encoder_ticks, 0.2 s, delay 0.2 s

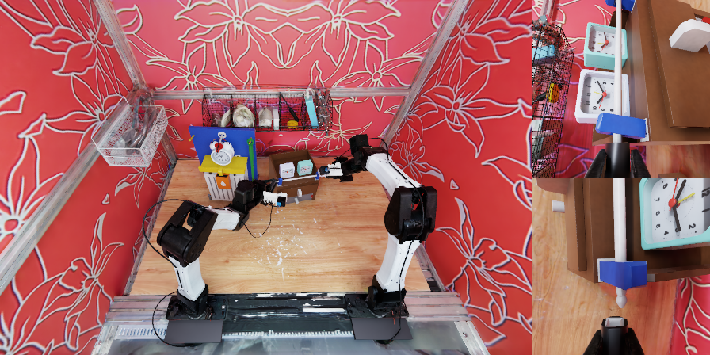R joints 3 112 98 -49 -26 -96, 470 -211 165, 38 44 -81, 87 14 48, 17. L joints -29 103 46 47 11 81, 423 36 173, 76 -63 -17, -24 -3 -97, 18. Camera -153 63 862, 66 0 -75, -1 -100 -1
2085,3327,3168,1486,1754,954,17,1720,3222,2577,2581,2175,2970,18

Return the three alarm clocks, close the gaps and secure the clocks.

2087,3312,3163,1497,1758,964,0,1720,3222,2577,2580,2175,2970,0
